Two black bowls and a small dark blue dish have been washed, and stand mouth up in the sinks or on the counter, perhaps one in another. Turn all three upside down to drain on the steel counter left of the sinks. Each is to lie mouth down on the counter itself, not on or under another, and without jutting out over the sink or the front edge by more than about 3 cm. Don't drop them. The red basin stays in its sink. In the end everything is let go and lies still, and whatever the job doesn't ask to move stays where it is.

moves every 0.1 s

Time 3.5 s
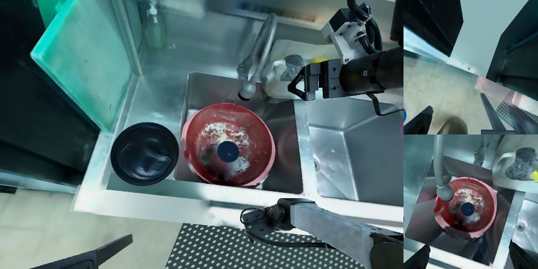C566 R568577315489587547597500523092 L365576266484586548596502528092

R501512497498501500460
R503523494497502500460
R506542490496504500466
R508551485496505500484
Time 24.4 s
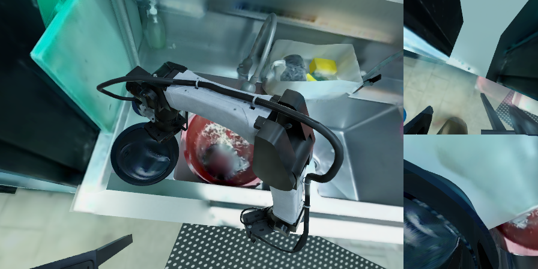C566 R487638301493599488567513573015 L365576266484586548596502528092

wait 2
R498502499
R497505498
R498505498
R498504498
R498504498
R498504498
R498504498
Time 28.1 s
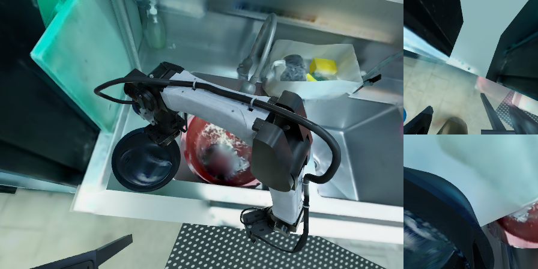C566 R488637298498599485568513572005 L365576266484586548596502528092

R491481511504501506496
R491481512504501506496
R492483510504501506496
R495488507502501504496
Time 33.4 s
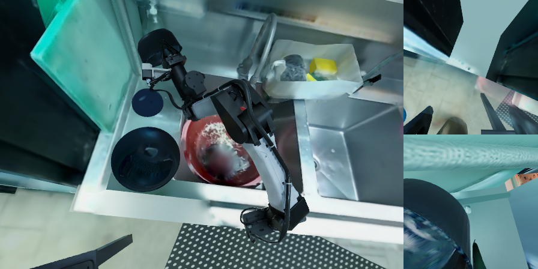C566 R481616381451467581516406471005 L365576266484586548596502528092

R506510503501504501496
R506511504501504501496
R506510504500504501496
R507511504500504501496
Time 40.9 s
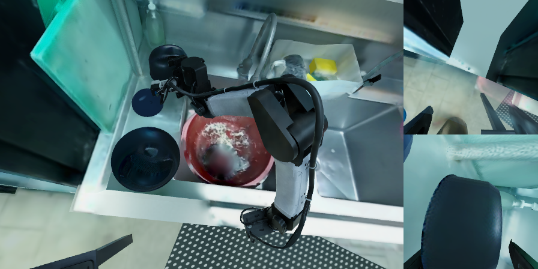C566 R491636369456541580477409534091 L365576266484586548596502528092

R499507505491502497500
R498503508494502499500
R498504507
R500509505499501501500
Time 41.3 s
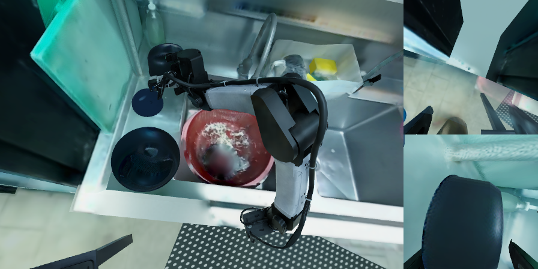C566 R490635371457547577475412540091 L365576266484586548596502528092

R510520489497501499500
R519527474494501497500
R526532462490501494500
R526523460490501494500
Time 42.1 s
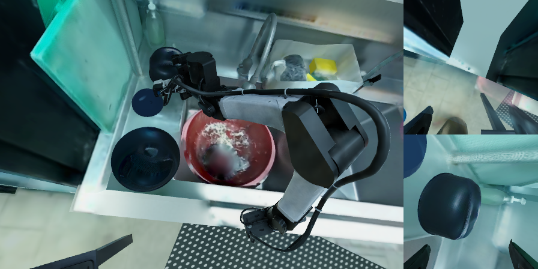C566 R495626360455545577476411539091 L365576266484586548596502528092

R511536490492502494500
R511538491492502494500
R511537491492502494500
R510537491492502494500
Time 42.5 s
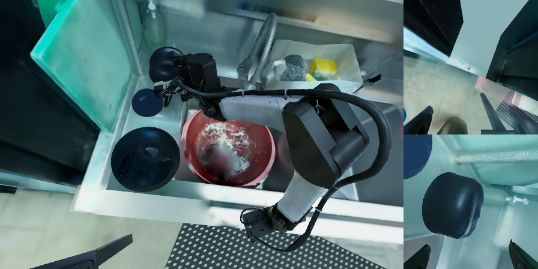C566 R496628359456547576475412540091 L365576266484586548596502528092

R508531493493502495500
R506523496495502497500
R504519498497501497500
R503515499497501498500
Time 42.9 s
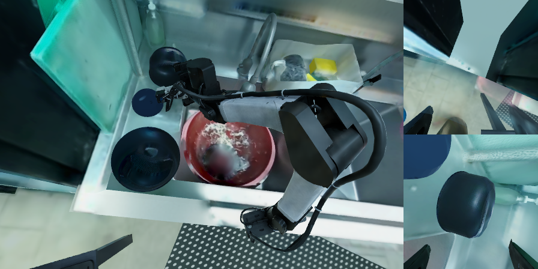C566 R497633357458552575473414544091 L365576266484586548596502528092

R502509500
R501503501
hold
hold
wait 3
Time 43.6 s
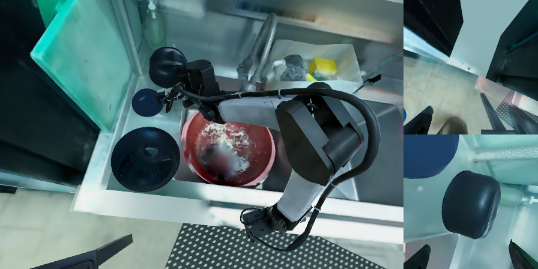C566 R498634357459553574473415545091 L365576266484586548596502528092

R500488499498501500460
R500476496496503501460
R498465486485511506466
R492449478478519513484
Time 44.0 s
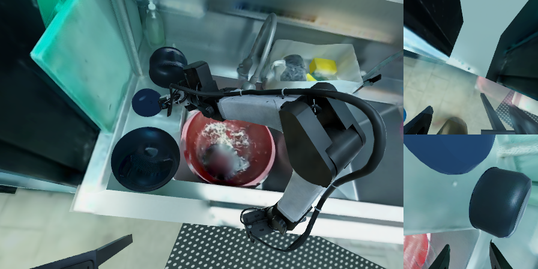C566 R501640350469572562469430565041 L365576266484586548596502528092

R487439471474526518492
R487440469472530520500
R488449464470533518500
R487455460468534517500
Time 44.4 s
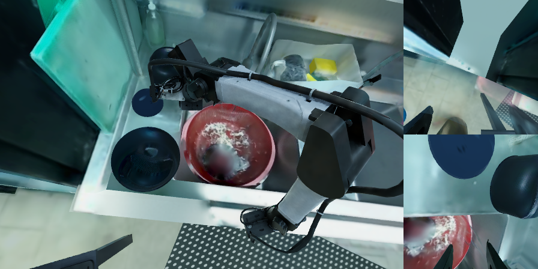C566 R502629335482590539496460592037 L365576266484586548596502528092

R483461457467535516500
R480470455465536514500
R480482454463537511500
R480488453462537509500
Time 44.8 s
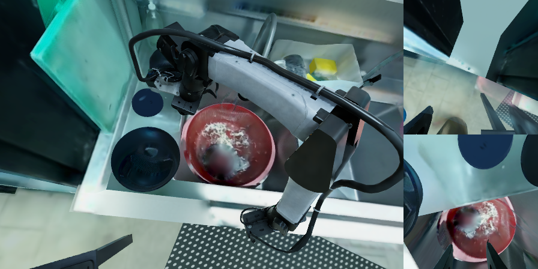C566 R501621319489599507533497594037 L365576266484586548596502528092

R479490455462537508500
R478491457462536507500
R477500468473526507500
R477508479484517507500
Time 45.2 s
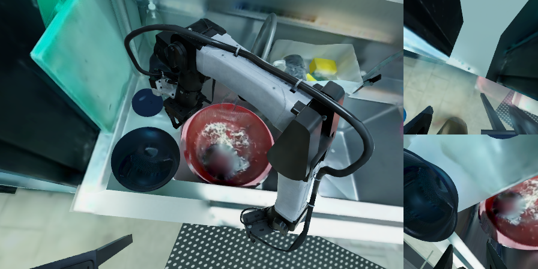C566 R497622308485597479561526575037 L365576266484586548596502528092

R484505487492509506500
R490502489494504504500
R493498492496501504500
R493497495498500504500
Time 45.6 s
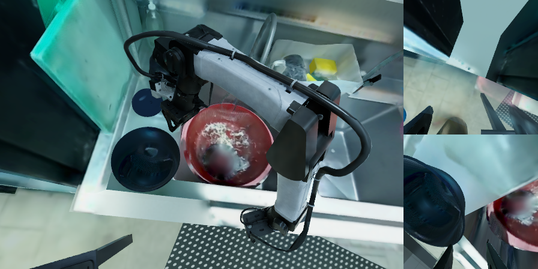C566 R495623306482595475565530569037 L365576266484586548596502528092

R494497495498499503500
R494497496499499503500
R495497496499499503500
R497498498
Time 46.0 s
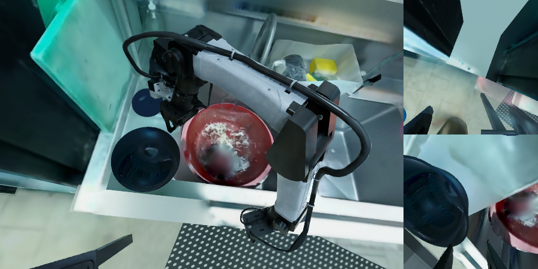C566 R494623306481595474565532569037 L365576266484586548596502528092

R499498499
R500498500
hold
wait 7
R498509496
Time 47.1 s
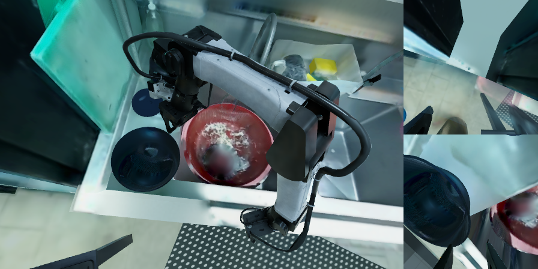C566 R494624305480594474564533569037 L365576266484586548596502528092

R495520492
R495527488
R494527486
R495521489
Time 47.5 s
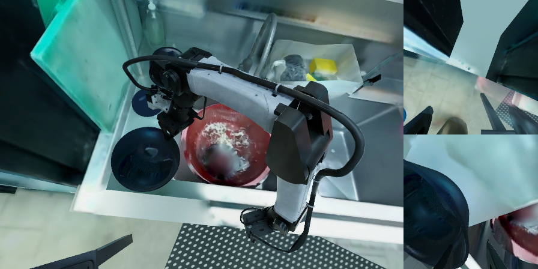C566 R492634303480594474562533571037 L365576266484586548596502528092

R495517491
R497509495
R498503496
R499500498
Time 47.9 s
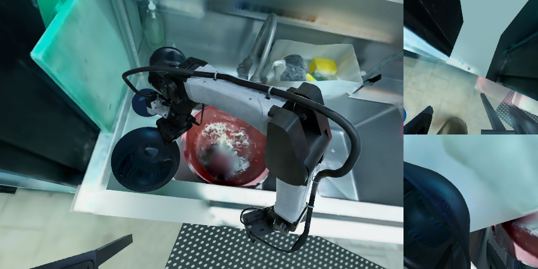C566 R491637301480594474563533571037 L365576266484586548596502528092

hold
hold
R499499499
hold
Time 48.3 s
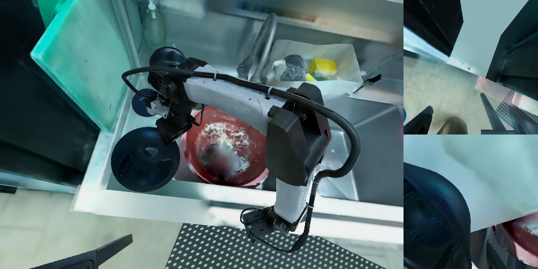C566 R491637301480594474563533570037 L365576266484586548596502528092

hold
R500499500500501500464
R500499500500500500464
R500499500500500500488
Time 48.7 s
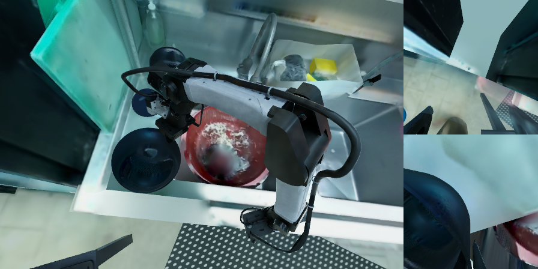C566 R491637301480594474565533569005 L365576266484586548596502528092

hold
hold
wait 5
R500487501
R500474501
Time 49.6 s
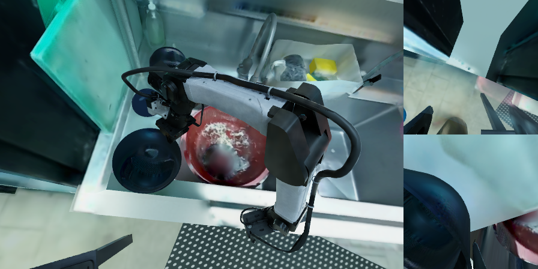C566 R492637300483595473565532569005 L365576266484586548596502528092

R494456505514493504496
R483441510528487512496
R477430510539481516496
R477427508545479516496
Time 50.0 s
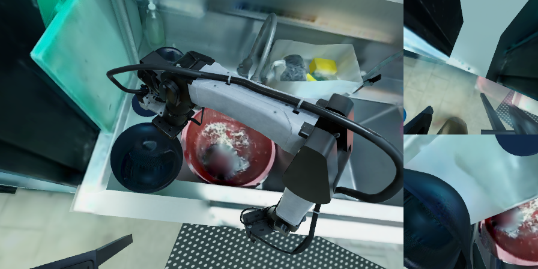C566 R489624302479598499553512584005 L365576266484586548596502528092

R484438506546480511496
R488451508547482505496
R491460512549486501496
R492459515551488500496
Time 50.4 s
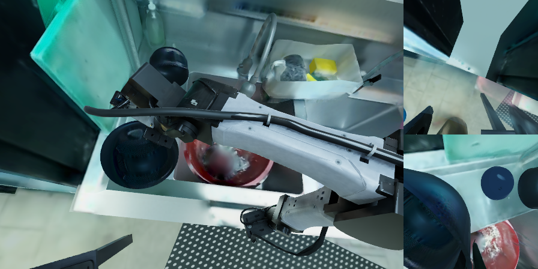C566 R482612302466586538530472591005 L365576266484586548596502528092

R493458516554491498496
R494456516555494497496
R497458515557497494496
R500461514557501491496
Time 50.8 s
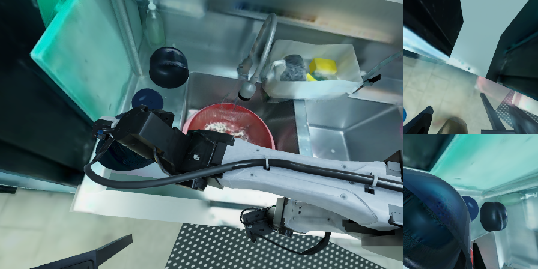C566 R475606303455554571518427566005 L365576266484586548596502528092

R504467511557505487496
R506472508557508484496
R504490506552511480496
R503515504547513473496
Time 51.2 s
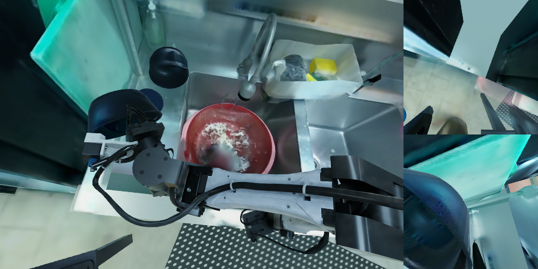C566 R470596304454502589521403513005 L365576266484586548596502528092

R504535507529513472496
R503541509515510475496
R502529510506506487496
R500514509504503499496
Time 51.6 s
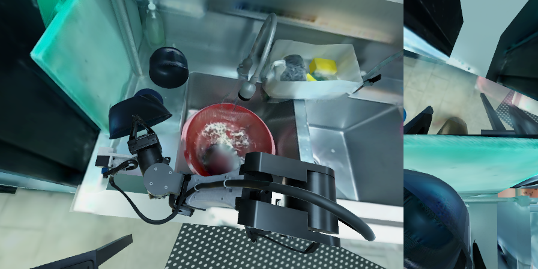C566 R471609306461495592498400494005 L365576266484586548596502528092

R499507507502502502496
R499506507
R499505507
R499505507
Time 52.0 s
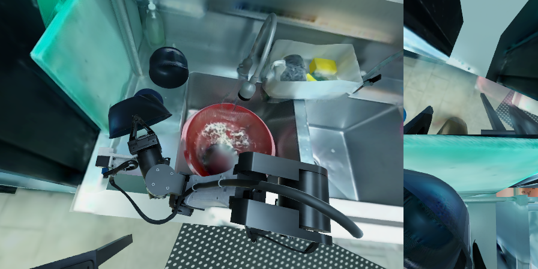C566 R471609306461493592498400492005 L365576266484586548596502528092

R499505507
R499505506
R500505505
R500504502
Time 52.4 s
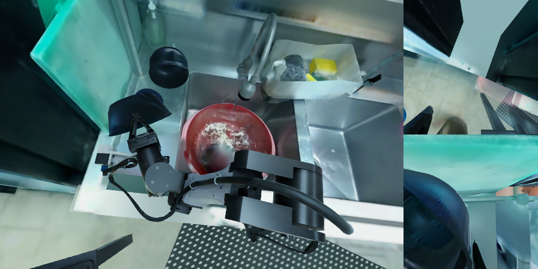C566 R471610307462492592499400492005 L365576266484586548596502528092

R500504501
R500504501
R500504500
R501504500
R501504500
R501504500
R501503500
R500503500
R500503499
R500503499
R500503500
R505511488498500498520
R509519478496500498520
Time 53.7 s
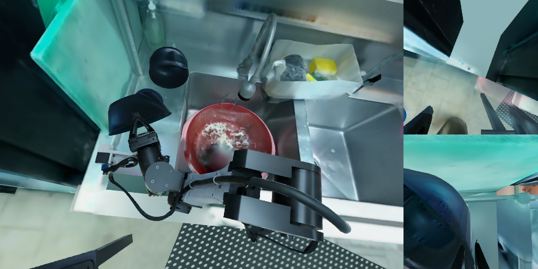C566 R472611307462493592500400493017 L365576266484586548596502528092

R515524467494500497514
R517521460494500497500
R519519468494502495500
R518512479495503497500
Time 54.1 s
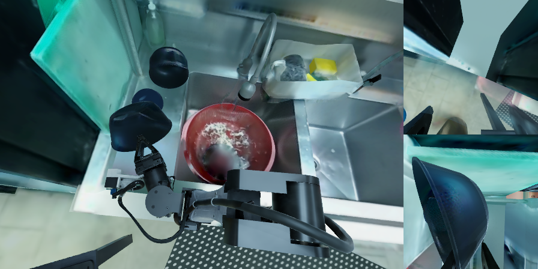C566 R475623295460504591491400500025 L365576266484586548596502528092

R513499489496504503500
R508494494497503505500
R507492495499502504500
R507490497500502502500
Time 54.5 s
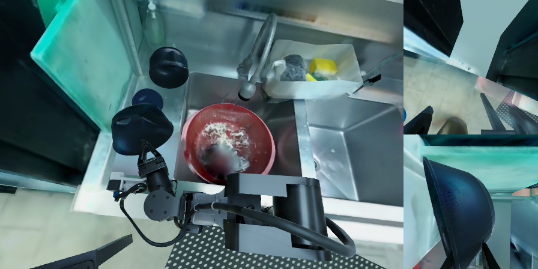C566 R476625294461507592494400504026 L365576266484586548596502528092

R506489497
R506489497
R507488498
R507488498
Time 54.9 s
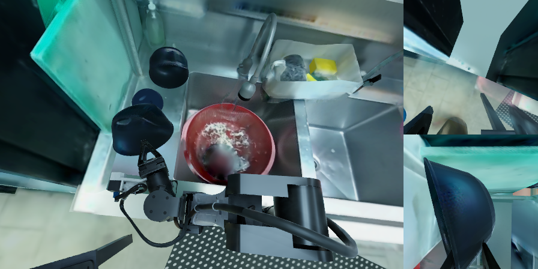C566 R476625294461507592494400505026 L365576266484586548596502528092

R506488498502502500500
R504489499
R501490499
R499491499
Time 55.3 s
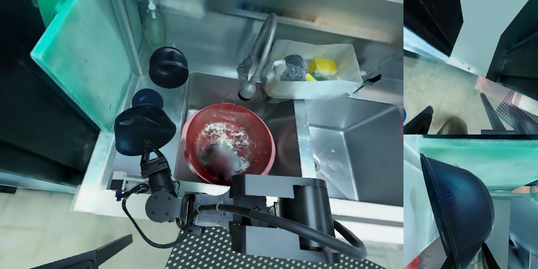C566 R478624294463507593492400504026 L365576266484586548596502528092

R498493498
R497494498
R497496498
R497497499
